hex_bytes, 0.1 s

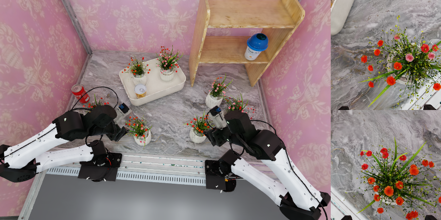R 206 696 298, -39 75 53, 81 2 58, 66. L -180 714 320, 41 81 42, 69 2 -72, 68. Camera 902, 1 87 49, 100 -1 0

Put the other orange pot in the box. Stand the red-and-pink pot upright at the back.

8008008007F78098044847E581B7EF7D7805843444
